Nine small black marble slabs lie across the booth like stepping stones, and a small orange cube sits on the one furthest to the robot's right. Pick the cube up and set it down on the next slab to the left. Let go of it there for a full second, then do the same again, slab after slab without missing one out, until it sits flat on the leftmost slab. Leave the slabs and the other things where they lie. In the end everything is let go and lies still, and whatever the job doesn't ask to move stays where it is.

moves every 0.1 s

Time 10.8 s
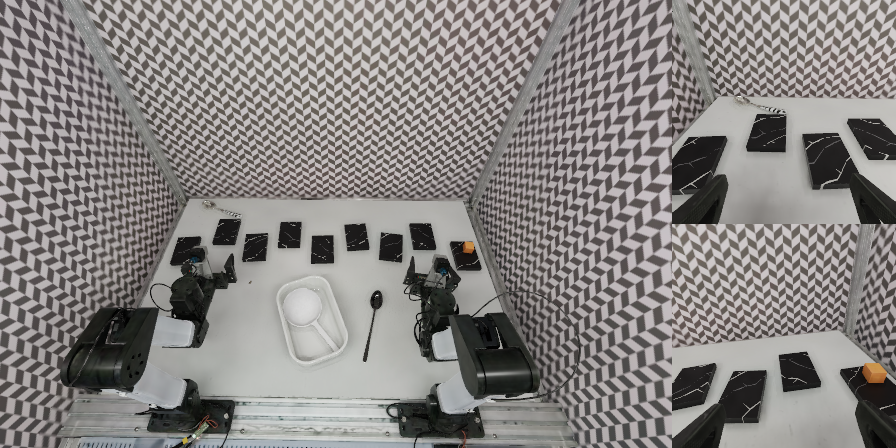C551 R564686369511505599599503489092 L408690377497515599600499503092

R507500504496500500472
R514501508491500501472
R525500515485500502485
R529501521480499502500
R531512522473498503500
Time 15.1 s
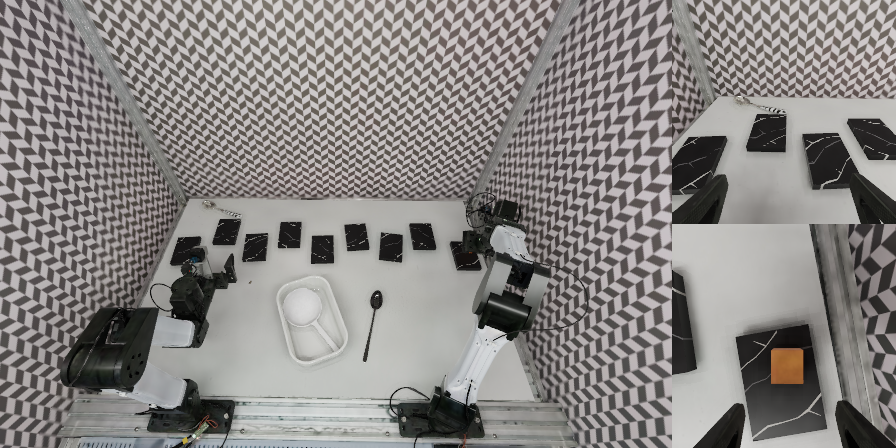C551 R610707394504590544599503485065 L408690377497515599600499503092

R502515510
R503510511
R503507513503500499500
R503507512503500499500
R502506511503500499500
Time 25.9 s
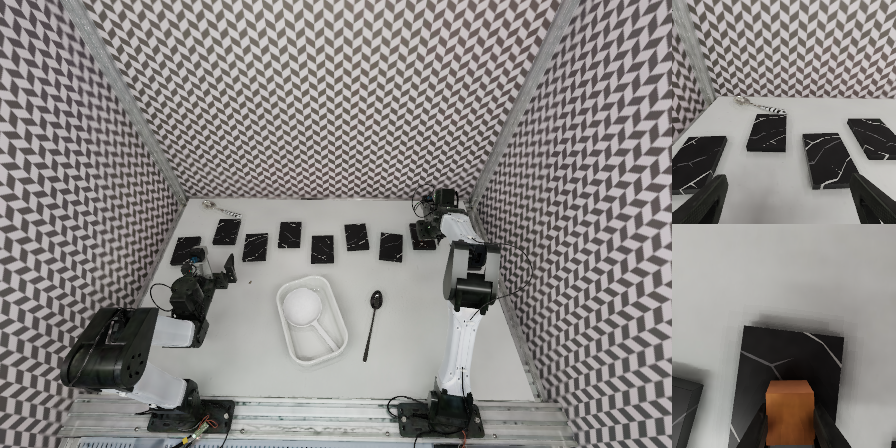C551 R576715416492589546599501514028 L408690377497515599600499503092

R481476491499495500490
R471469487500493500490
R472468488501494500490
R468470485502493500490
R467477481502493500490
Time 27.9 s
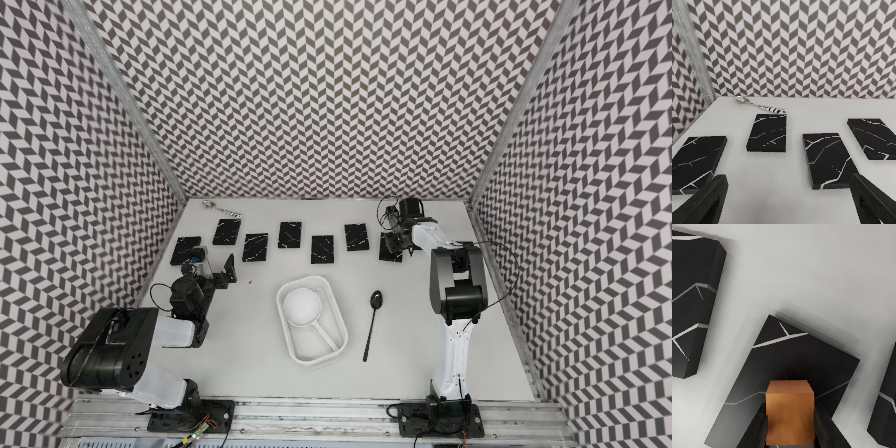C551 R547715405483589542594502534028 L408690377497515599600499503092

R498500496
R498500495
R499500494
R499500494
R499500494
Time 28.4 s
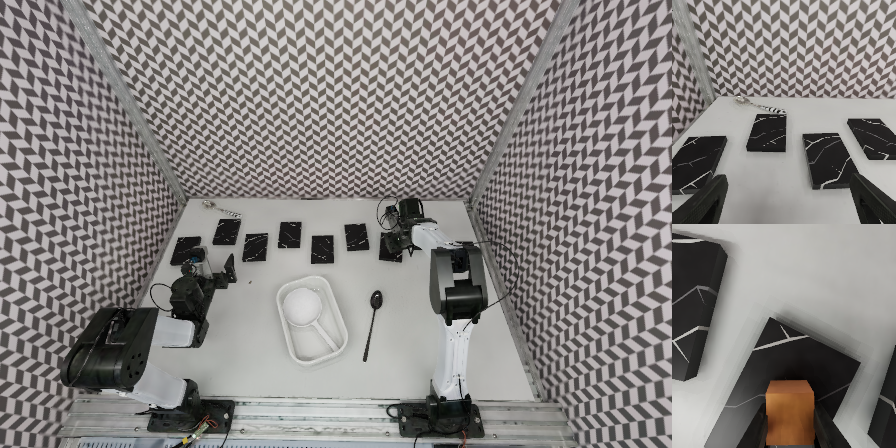C551 R547715406483589543594501534028 L408690377497515599600499503092

R499500494
R499500494
R499500494
R499500495
R499500496
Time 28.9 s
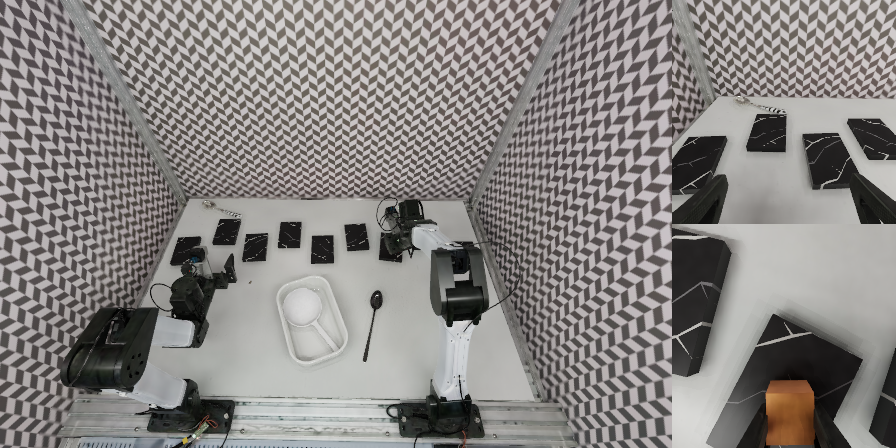C551 R546715405483589543594501535028 L408690377497515599600499503092

R500500497
R500500498
hold
hold
hold
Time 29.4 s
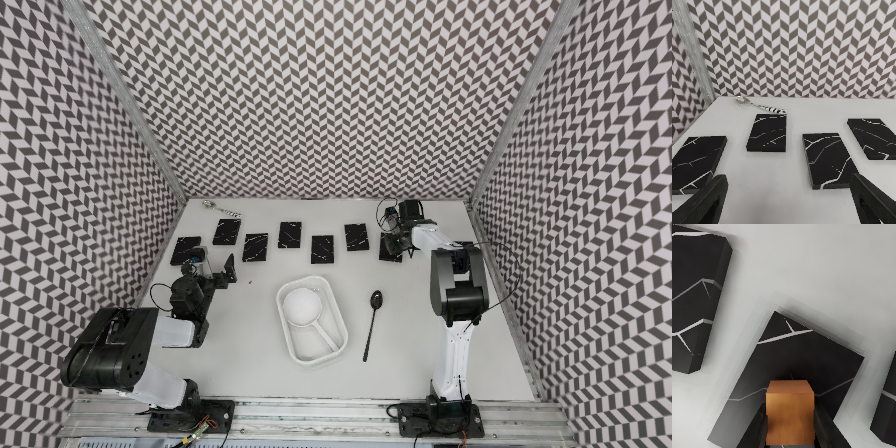C551 R546715404483589542594501535028 L408690377497515599600499503092

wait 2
R500500501500500500527
R500500501501500500527
R500499502501500500523
R500498505
R500497506503500500500
R500497506503500500500
R500497506503500500500
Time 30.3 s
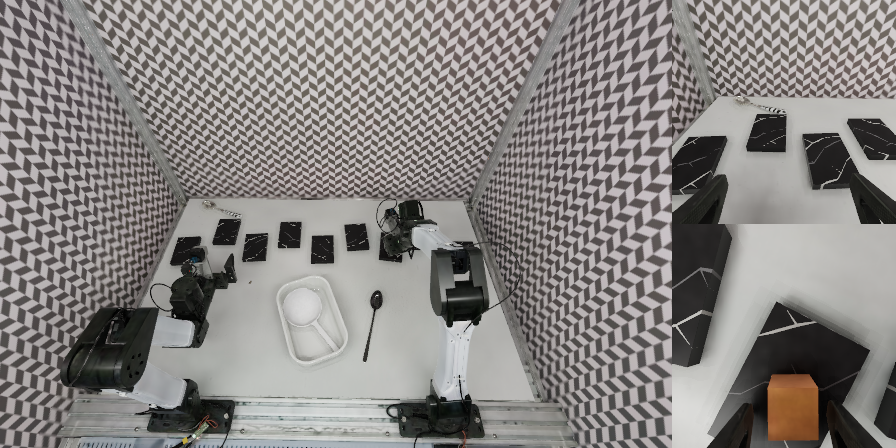C551 R546716403483590540594502535053 L408690377497515599600499503092

R500497506
R500498505
R500498503
R500499502
hold
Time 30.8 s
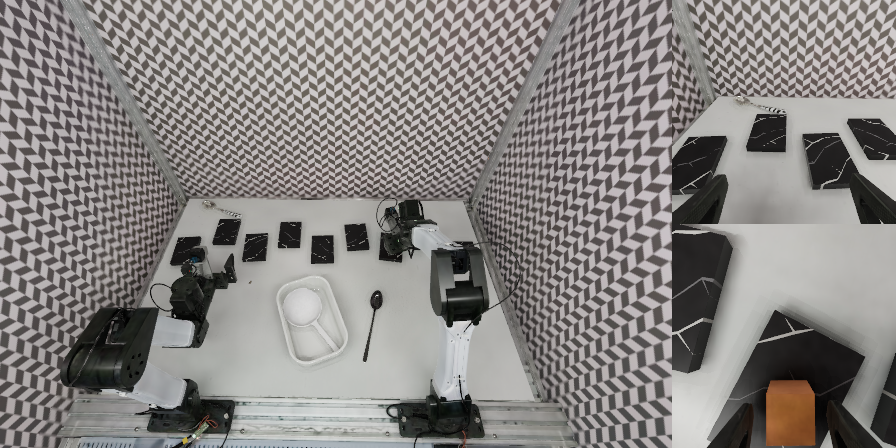C551 R546715404483589542593501535053 L408690377497515599600499503092

hold
hold
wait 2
R500500500500500500460
R500500500500500500460
R500500500500500500465
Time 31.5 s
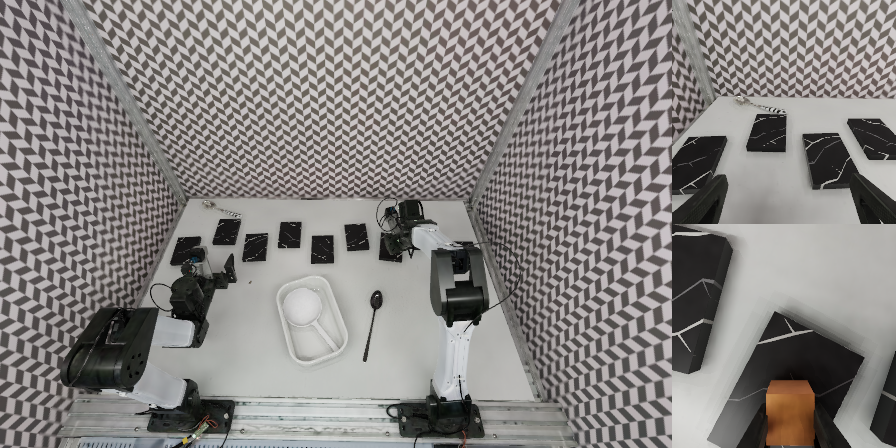C551 R546715404483589542593501535028 L408690377497515599600499503092

R500500500500500500473
R500500500500500500473
R500500500500500500473
R497491501
R494482502500498500490
R482475507500496500490
R471473509499494500490
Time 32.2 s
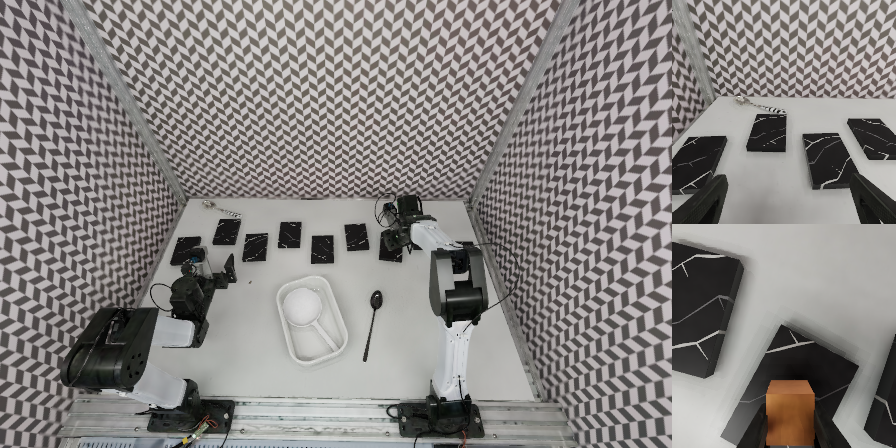C551 R545711406483588543593500537028 L408690377497515599600499503092

R473481506498495500490
R470497503495495500490
R469512501492495499490
R473518501492496499490
R469519503493495499490
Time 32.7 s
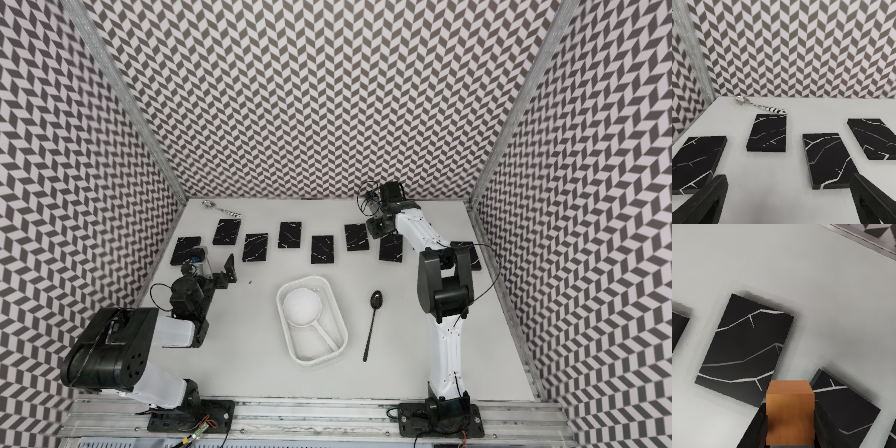C551 R531703412478587544589500546028 L408690377497515599600499503092

R471518504494496499490
R475517506495497499490
R480521503495497499490
R485524500495498499490
R489523501495499499490
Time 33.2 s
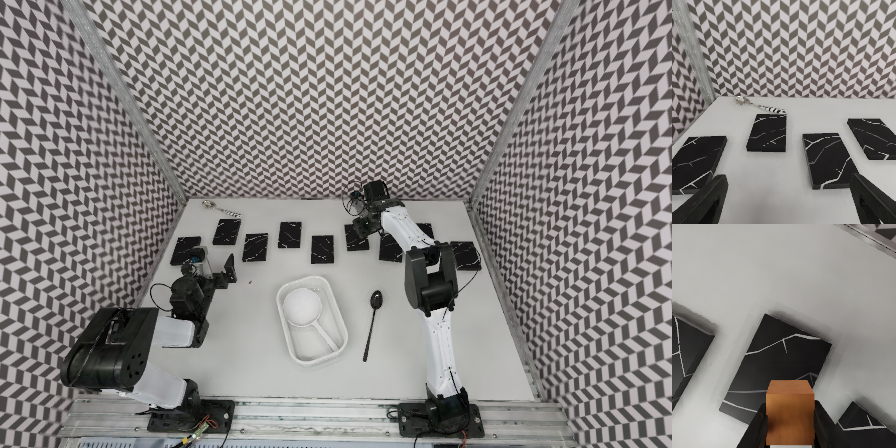C551 R519706415475588541586500552028 L408690377497515599600499503092

R491521501496499499490
R494519501496499499490
R496518499497500500490
R497519499497500500490
R497520499497499500490
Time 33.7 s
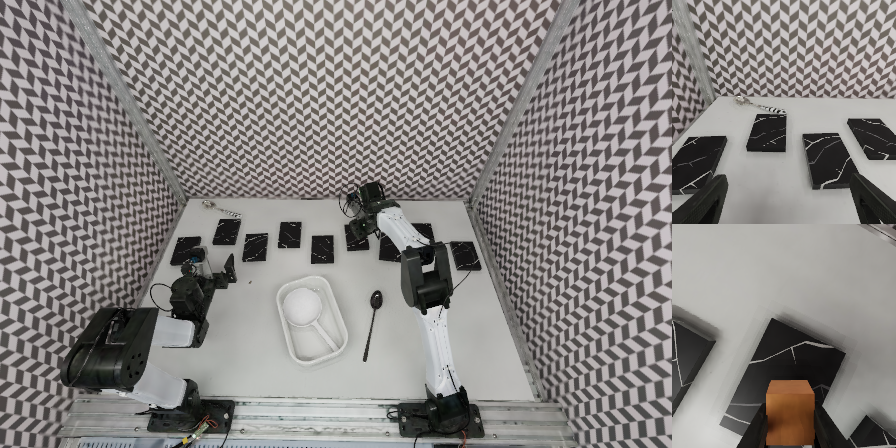C551 R517709416474588540585501553028 L408690377497515599600499503092

R497520499497499500490
R498521499497500500490
R498519499
R498516499
R498516498
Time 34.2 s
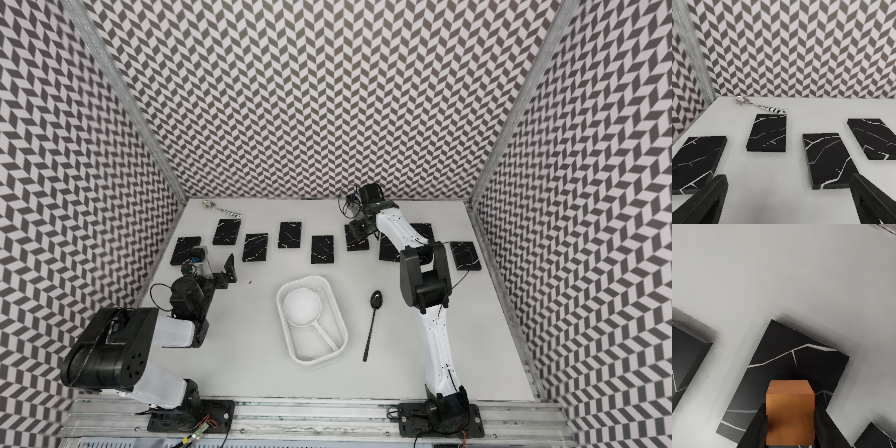C551 R516711417474588540585501553028 L408690377497515599600499503092

R498517497497500500490
R499517496497500500490
R499517496496500500490
R500518496496500499490
R500515497497500500490
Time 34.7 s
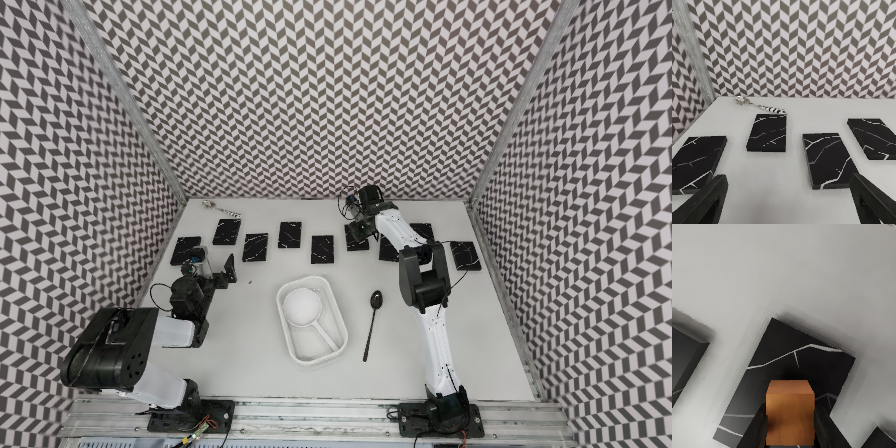C551 R516714417475589538585501553028 L408690377497515599600499503092

R500510497
R499503498
R500500499
R500500498
R500500498
R500500498
R500500498
R500501498
R500501498
R500500498
R500500498
R500500498
R500500498
R500501498
hold
R500500499500500500527
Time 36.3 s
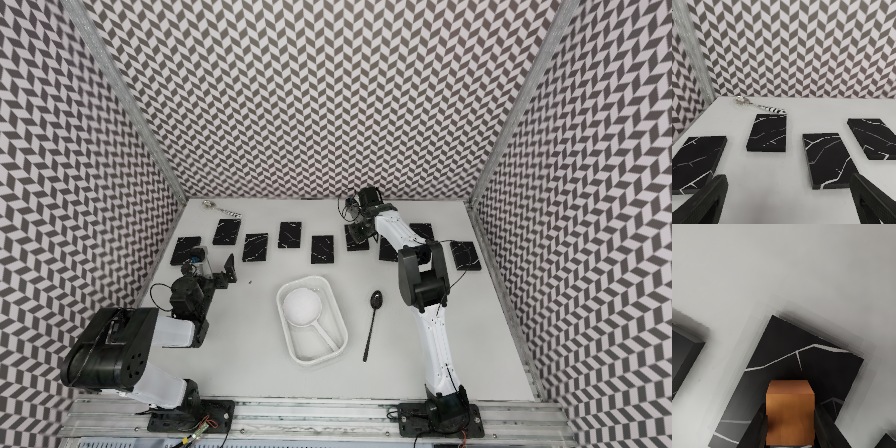C551 R516715417474589538584501554029 L408690377497515599600499503092

R500500500500500500527
R500500500500500500523
R499494505
R500494505
R500494506
R500494506
R500494506
R500494506
R500494506
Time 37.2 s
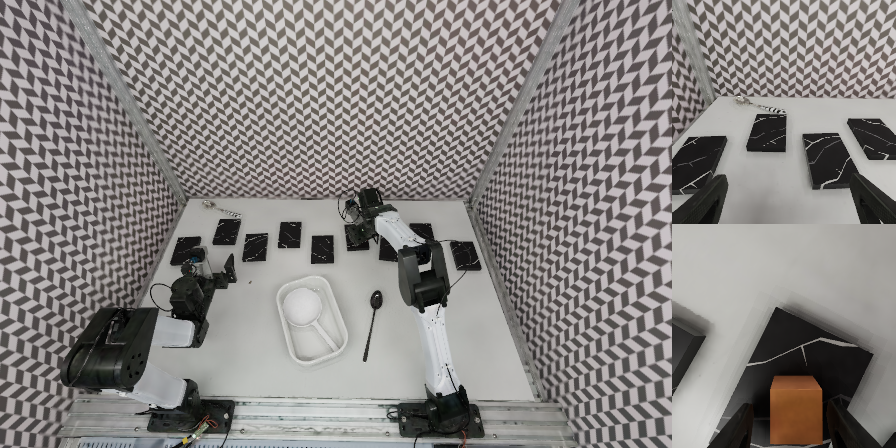C551 R516716415474590536584503554053 L408690377497515599600499503092

R500495505
R500498503
R501501502
R501501502
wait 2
R500500501501500500460
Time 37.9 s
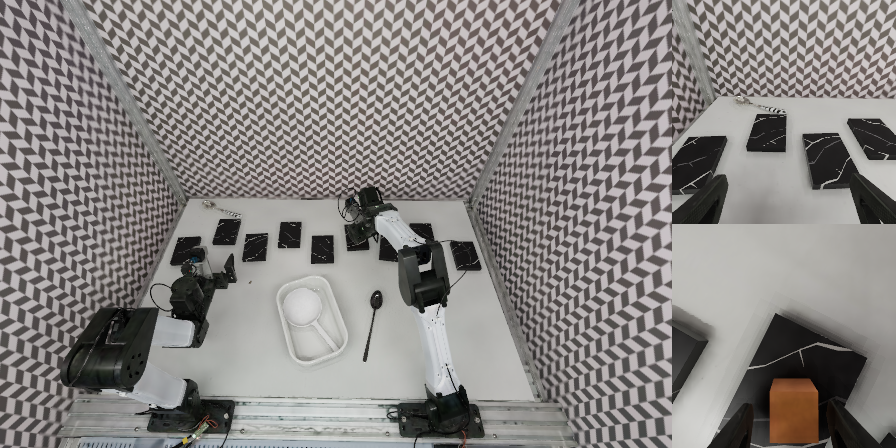C551 R516715416474589537584502554044 L408690377497515599600499503092

R500500501501500500460
R500500501500500500465
R500501500500500500473
R500501500500500500473
R500501500500500500473
R497492499
R494483497500498500490
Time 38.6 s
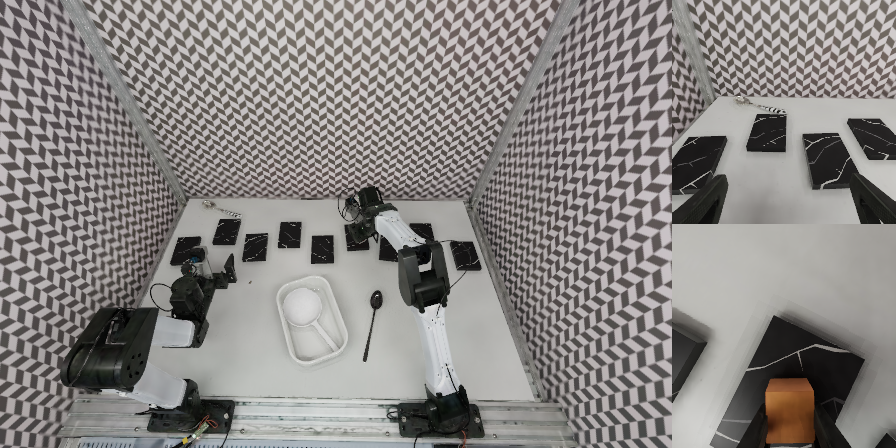C551 R516715417474589538584502554028 L408690377497515599600499503092

R482476491500495500490
R472472484499493500490
R473477482498493500490
R469480479498493500490
R469482479499493500490
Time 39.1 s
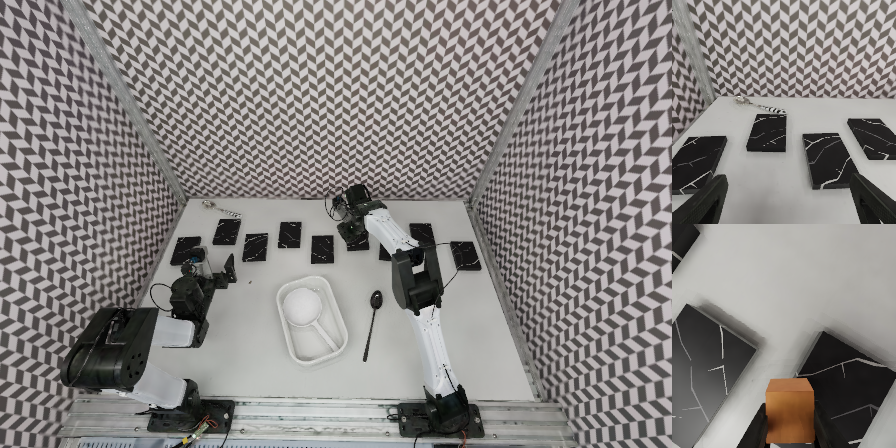C551 R505710413472589535580502560028 L408690377497515599600499503092

R474484481500494500490
R470487481500493500490
R471489482501493500490
R475490484501494500490
R479495486501495500490
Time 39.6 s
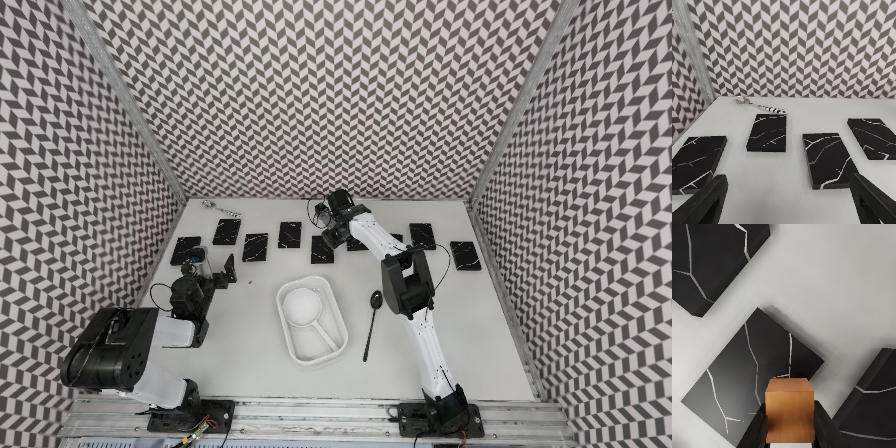C551 R492710406469589532574502568028 L408690377497515599600499503092

R485498489501496500490
R489502492500497500490
R492502494
R494503496501498501490
R496506496
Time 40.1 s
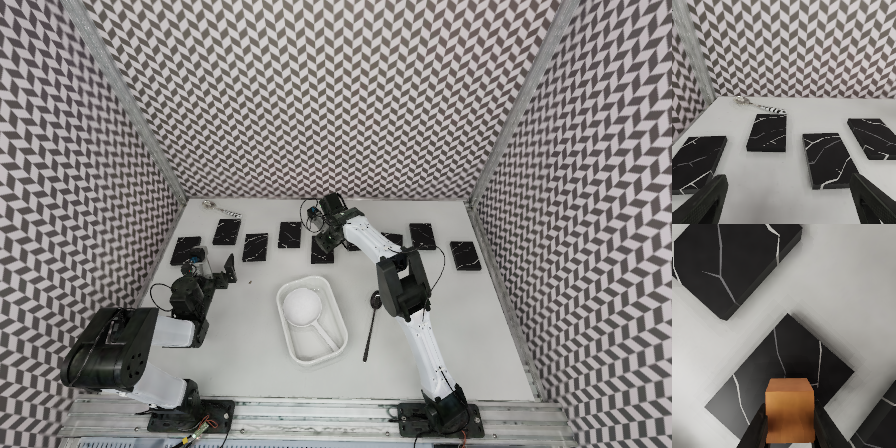C551 R487711404467589531571502570028 L408690377497515599600499503092

R497509496500498500490
R497506497
R497502499
R498505498
R499508497
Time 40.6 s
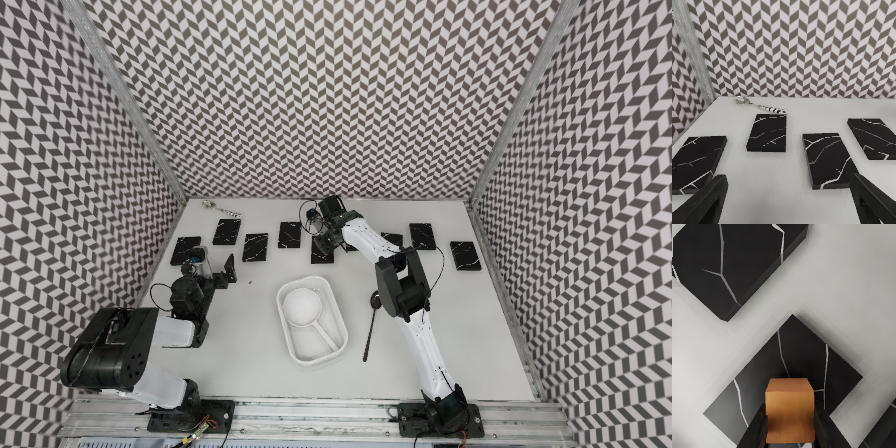C551 R486713404467589532571501571028 L408690377497515599600499503092

R500509496
R500508496
R500506496
R500505497
R500505497
R501505496
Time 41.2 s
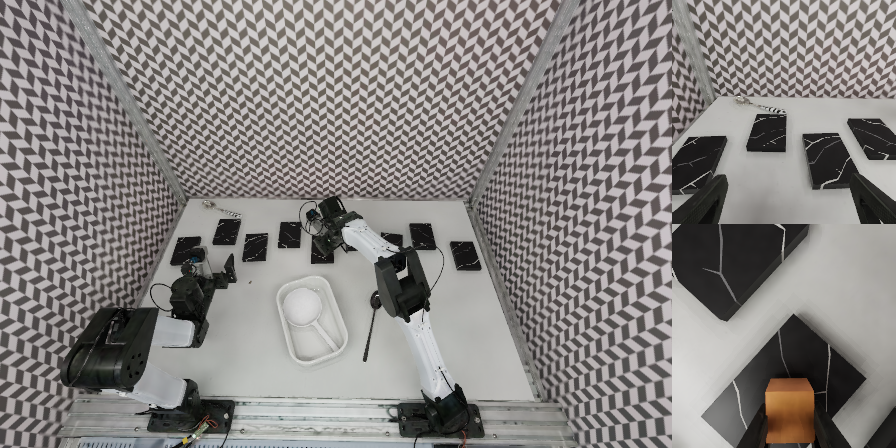C551 R486714404467589532571501571028 L408690377497515599600499503092

R501505496
R501504497
hold
hold
R500500499500499500537 L500500500500500500472
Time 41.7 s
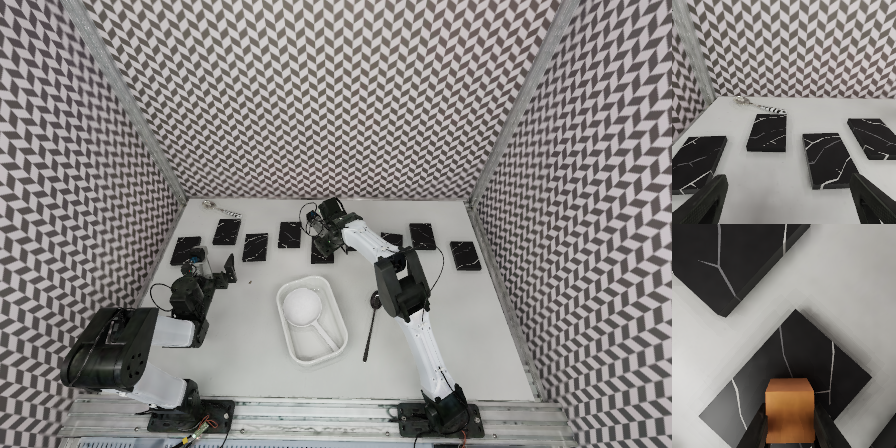C551 R486715403467589531571502571030 L408690377497515599600499503086

R500500499499499500537 L500500500500500500472
R500500499499499500531 L500500500500500500484
hold
hold
hold
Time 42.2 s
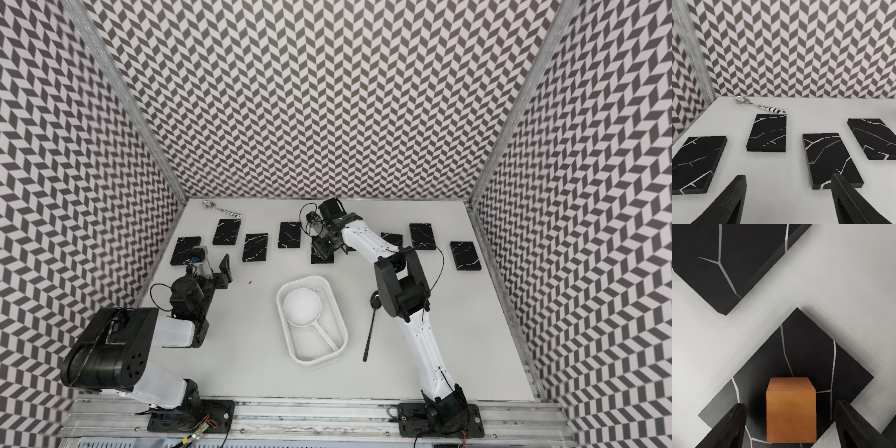C551 R486715403467589530570502571063 L408690377497515599600499503064

hold
R503488498 L510498503497503501500
R507478496 L520496506493506503500
R515468491 L531493511490509504500
R523456489502502501500 L538492514488511506500
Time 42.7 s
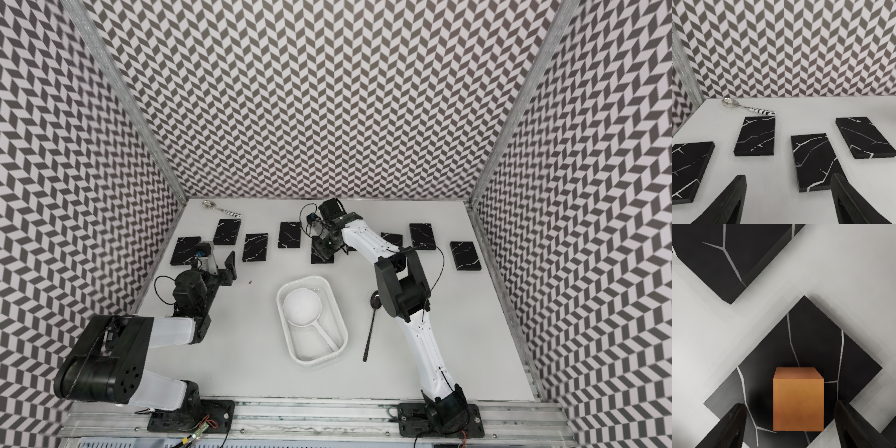C551 R488715400468591527569503572063 L414687380503518598600501497064

R525449489504502502500 L534500511485510506500
R531447490506507503500 L534509509482510507500
R536453490507511504500 L534512507481510508500
R536463488507514504500 L535510507482510508500
R538465491508517504500 L536510508482510508500
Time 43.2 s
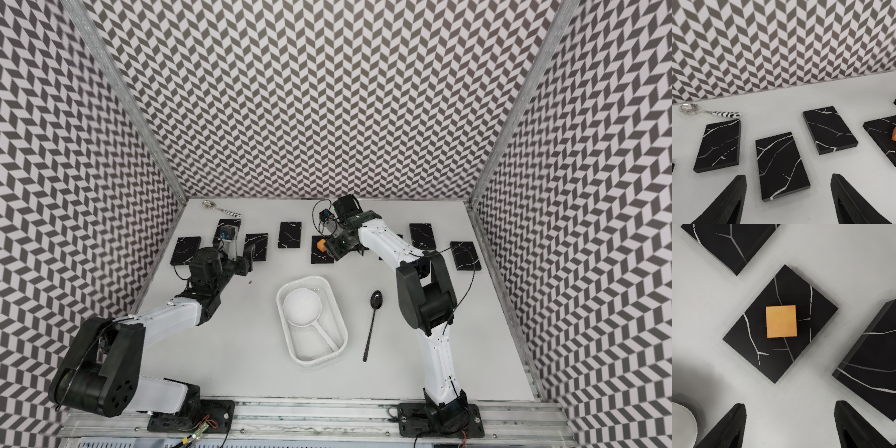C551 R499702392468590531574503567063 L429685385516533593598506481064

R539465494510518505500 L536513508482510508500
R539466496511518505500 L534517507481510508500
R542467496511519505500 L535520506481510508500
R543468497512520505500 L536520506481511509500
R542472496511519504500 L536518506482511508500
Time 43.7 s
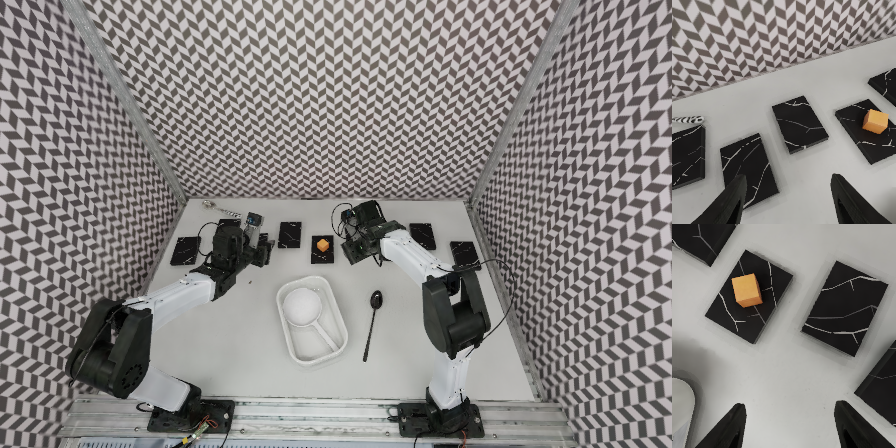C551 R513696386472587541585503553063 L444686390524550583594510467064

R540474496511518504500 L537519506482512508500
R538476497511517504500 L539520505481513508500
R532479498510515503500 L536520503482513507500
R527481500509513503500 L538522501482514507500
R522482502509512502500 L538524501481514508500
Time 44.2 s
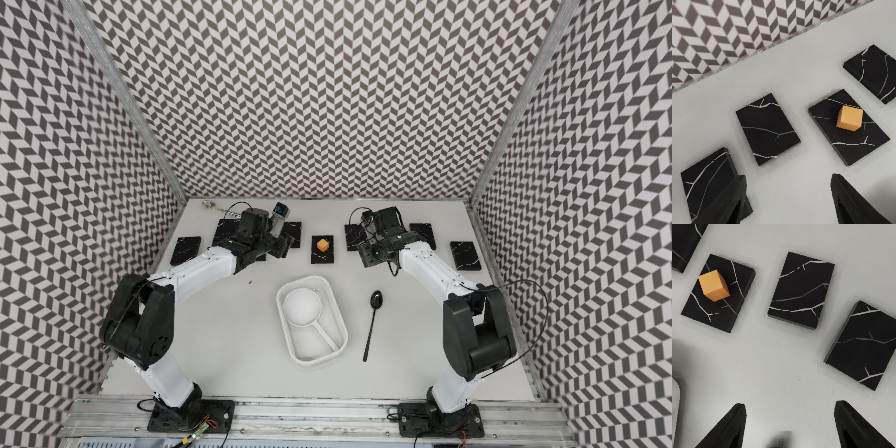C551 R524692382476584549592502540063 L458690396529565570588511453064

R519484502508510502500 L536523500482513507500
R515485503507508502500 L537525499481514507500
R512486504506506501500 L534526497481513507500
R509487505506505501500 L533525497482513507500
R508487504506505501500 L523522492486510505500
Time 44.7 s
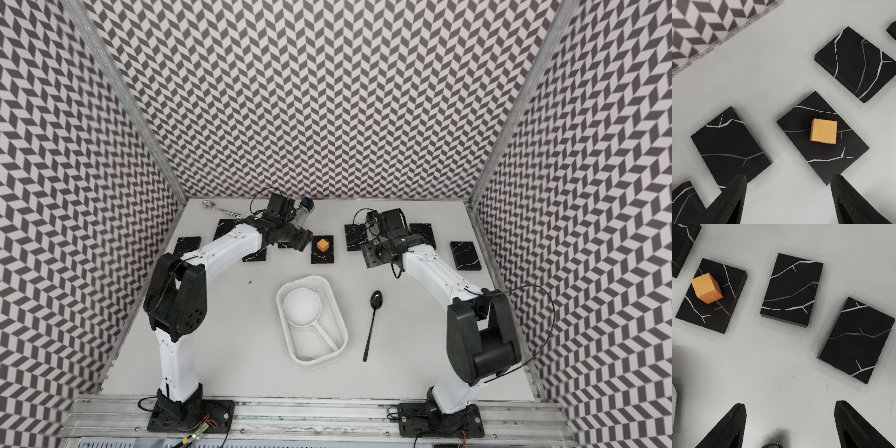C551 R526691381478583551593502537063 L471695401532577556580509441064

R508487504506505501500 L518521489486509505500
R508488504505505501500 L515518490487508504500
R507489504505504501500 L517516495489508504500
R505492503504503500500 L516516493490507503500
R502497501 L514516491490507503500
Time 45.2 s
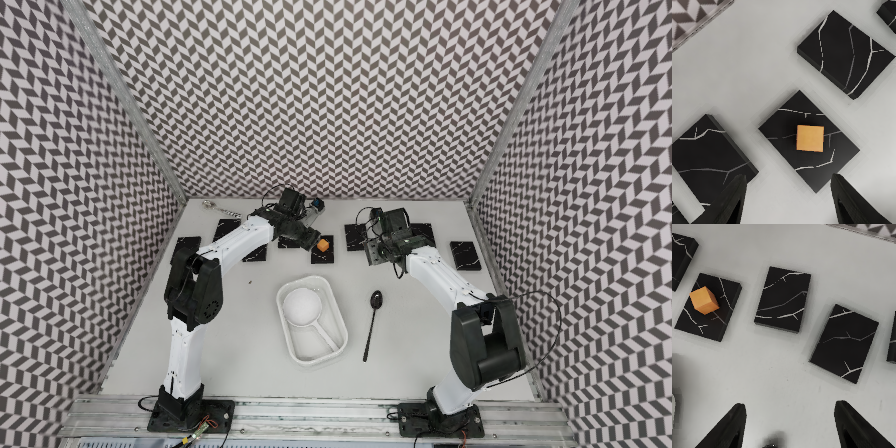C551 R528688382479580556594501533063 L477698402532583546575507434064

L511514491491506502500
L510513492492505502500
L510513492492505502500
L512513493492505502500
L512513493492505502500
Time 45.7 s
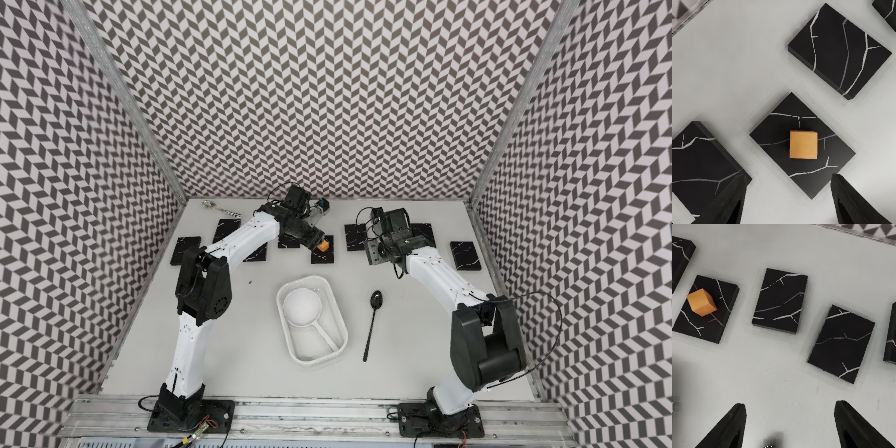C551 R528688383480580557595501532063 L480700402532586540573505432064

L509512491493504502500
L506511490494504501500
L504510490495503501500
L504509491495503500500
L504509492496502500500
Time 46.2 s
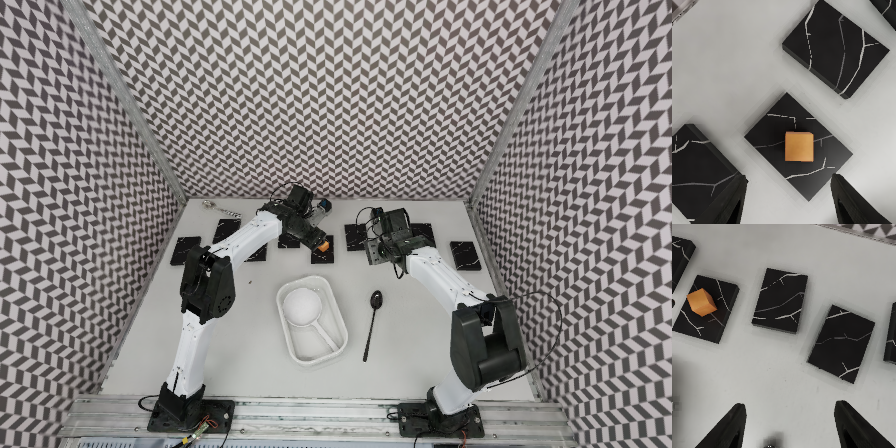C551 R528688383480580557595501532063 L481701402532587538571504430064

L504508492496502500500
L504508493496502501500
L503508494497502501500
L502505497
hold
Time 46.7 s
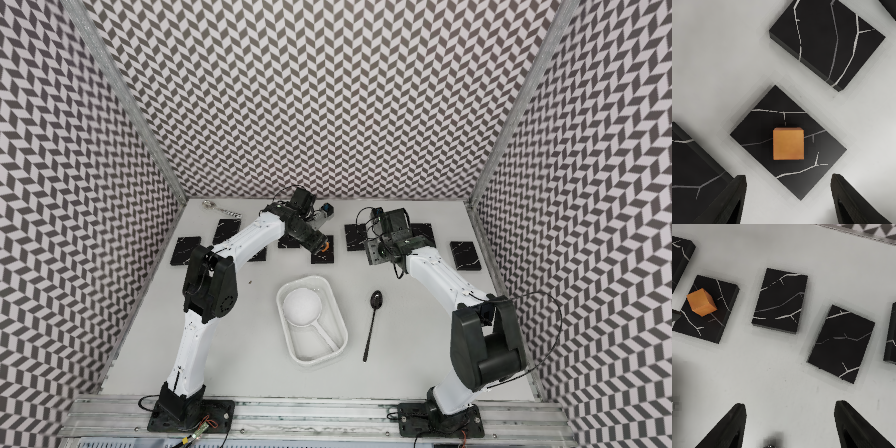C551 R528688383480580557595501532063 L482704400532589533570502428064

L500497501
L500497502
L500497502
L500497502
L500497502
L500497502
L500497501
L499498501
L499498501
L499498501
L499498501
L500498501
L499498501
hold
L500498501
L503507503
L505514505500499500500
L505515505
L506522504
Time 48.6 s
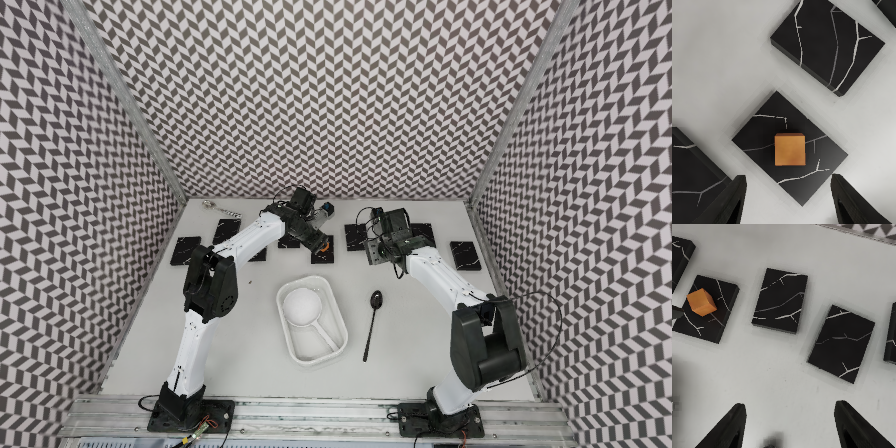C551 R528688382480580557595501532063 L483704401533588535570502428064

L507525504
L507525504
L508523504
L507519504499498500500
L506515503
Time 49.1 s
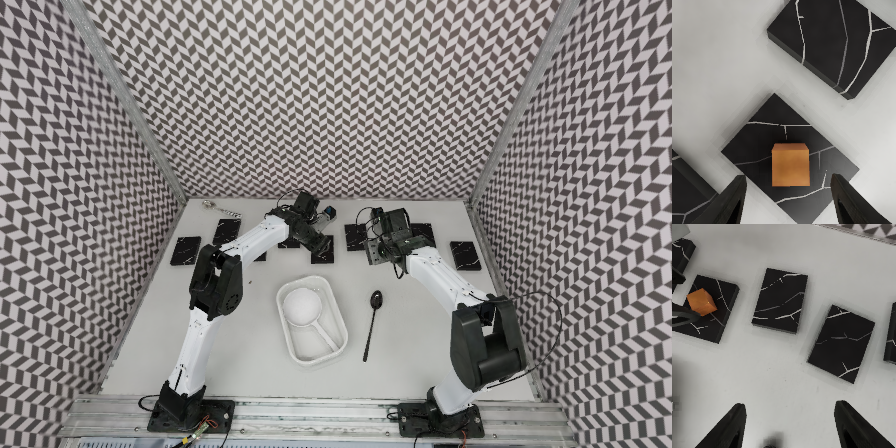C551 R528688382480580557595501532063 L485710402533588534570502428064

L506514503
L506516503
L506519503
L505519501
L504515500
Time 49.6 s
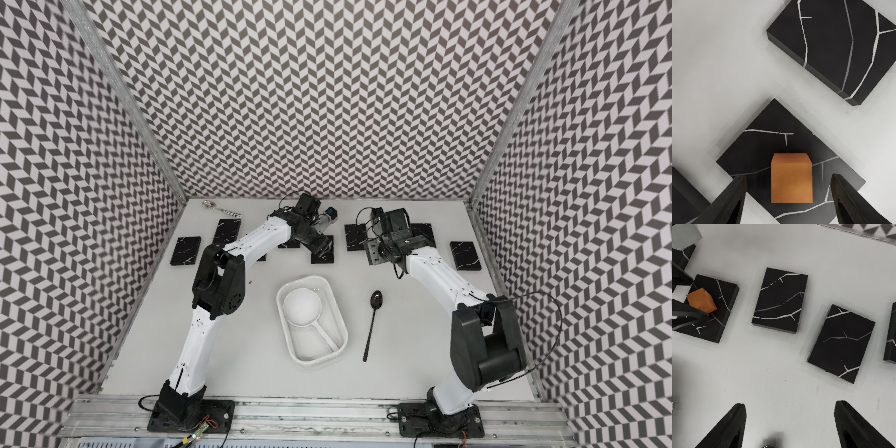C551 R528688382480580557595501532063 L486712403533588535570502429064

L503511500
L503510500
L503510500
L503510500
L502510499
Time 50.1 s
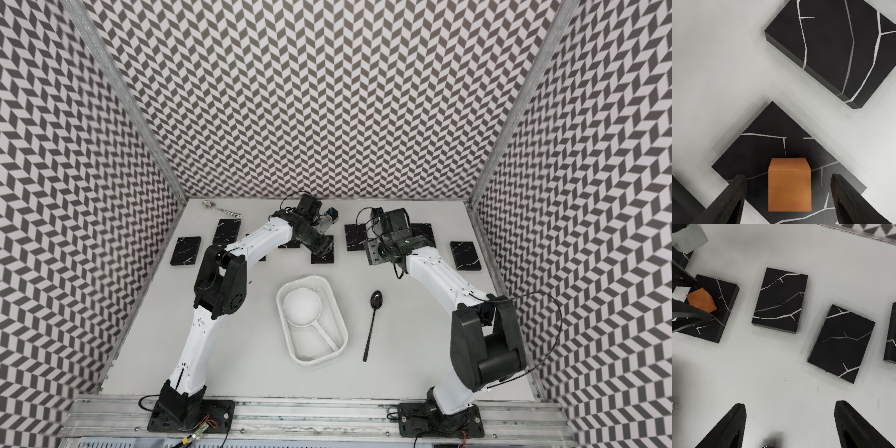C551 R528688382480580557595501532063 L487714403533588534570501429064

L500507499
L499503500
hold
hold
L499501500500500500460
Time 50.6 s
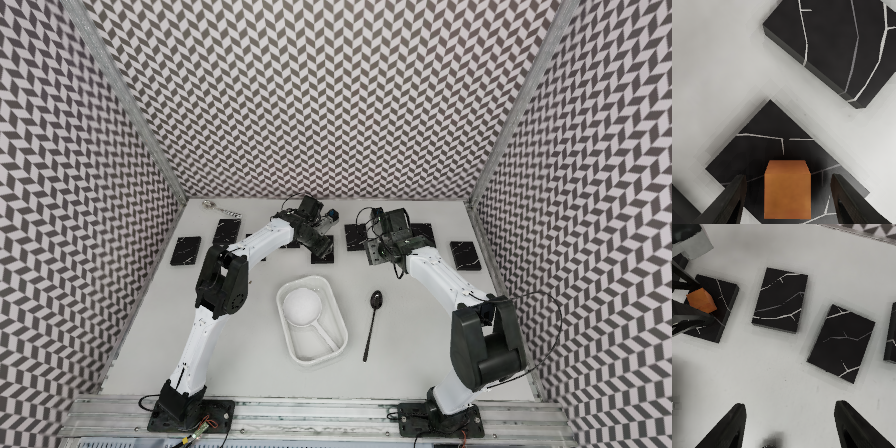C551 R528688382480580557595501532063 L487715403532588534571502429064

L499501500500500500460
L499501500500500500460
L499501499500500500472
L499501499500500500473
L499501499500500500473
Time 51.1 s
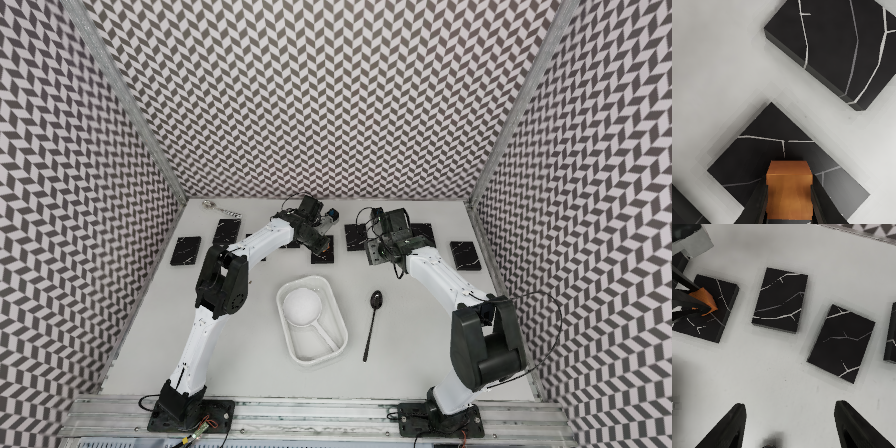C551 R528688382480580557595501532063 L487715404532588535571502429029

L499502498
L495492500499499501490
L491483501499498501490
L479476507499495501490
L470470514500492500490
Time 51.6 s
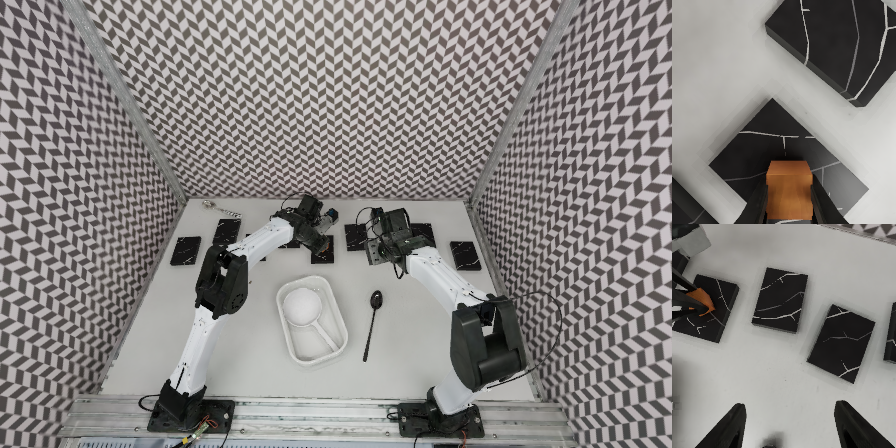C551 R528688382480580557595501532063 L485714404531589534572502430029

L469470516501491500490
L462472519501490500490
L461474519501490499490
L467475517502491499490
L464480519502491499490
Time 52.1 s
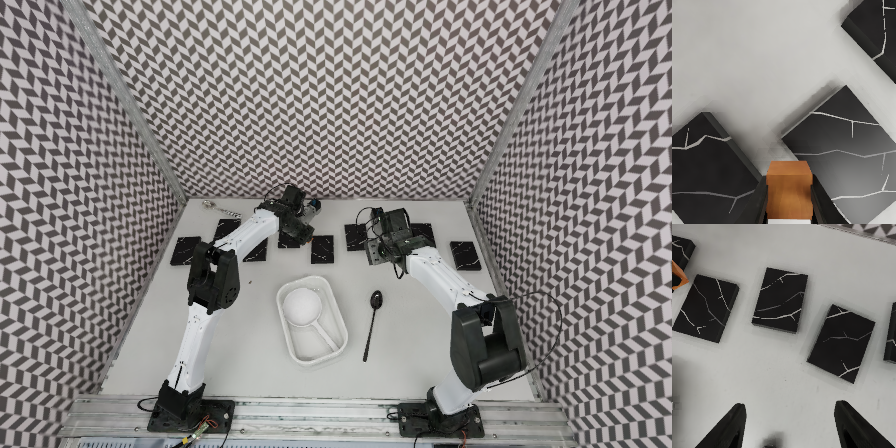C551 R528688382480580557595501532063 L472711411526589536580502440029

L465484519502491499490
L468486517503492499490
L472492515502493499490
L478497513502494499490
L484500511502495499490
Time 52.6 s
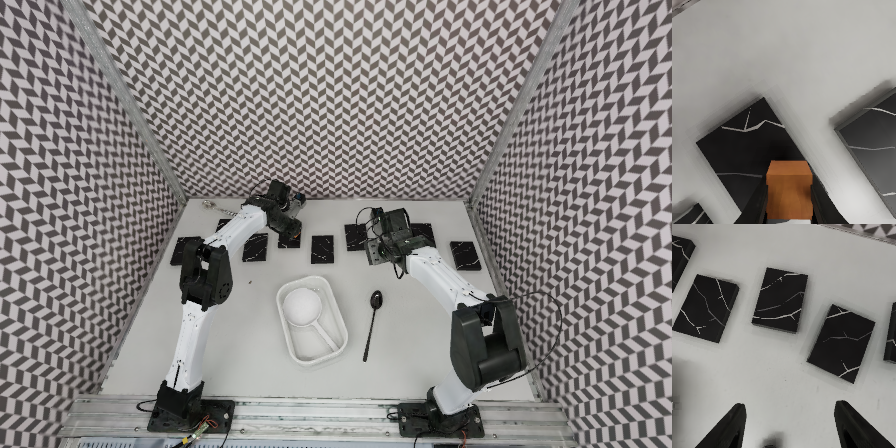C551 R528688382480580557595501532063 L461710417523589540585502447029

L487502509502496499490
L489506507501496500490
L491508505501496500490
L492508505501496500490
L492510504500497500490
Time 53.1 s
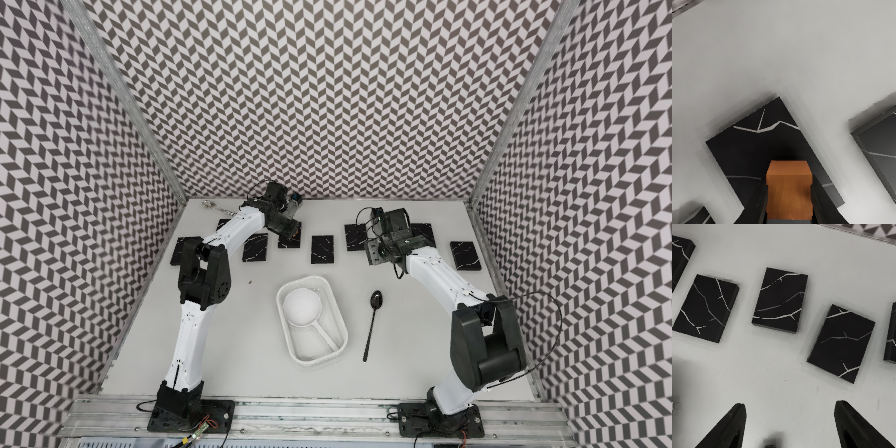C551 R528688382480580557595501532063 L459713418522589541587502450029

L493506505
L493506505
L494508504
L495507503
L495507502
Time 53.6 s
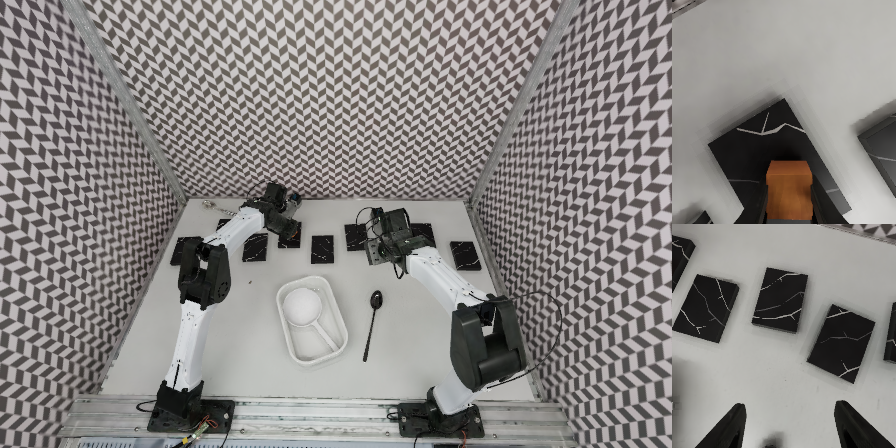C551 R528688382480580557595501532063 L458713419522588542587502451029

L495506501
L495506501
L495505501
L495504502
L496504501
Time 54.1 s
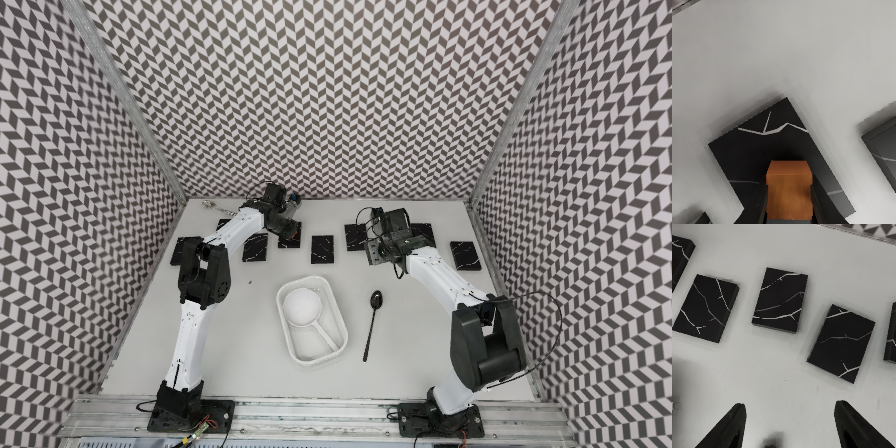C551 R528688382480580557595501532063 L457715419521588542587502451029

L497503501
hold
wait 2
L500500500500500500527
L500500500500500500527
L500500500500500500523
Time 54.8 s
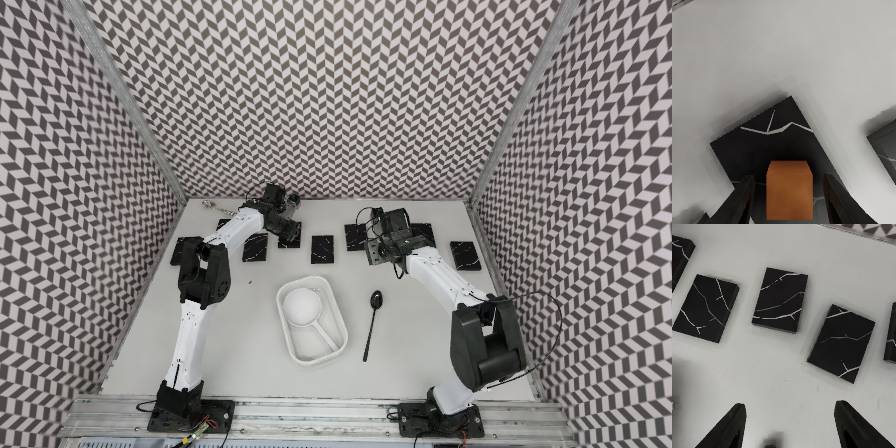C551 R528688382480580557595501532063 L457715419521588542588502452053

hold
hold
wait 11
L500499500500500500460
L500499500500500500460
L500499500500500500464
